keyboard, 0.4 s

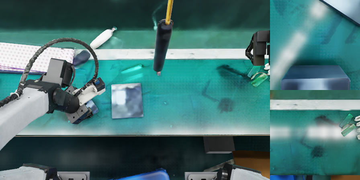R 290 412 266, 0 89 45, 100 0 1, 93. L -172 701 235, 25 95 16, 57 -2 -82, 55. Camera 720, -1 92 40, 100 1 0

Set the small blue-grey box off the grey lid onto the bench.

L> d1 f2 w1 x41
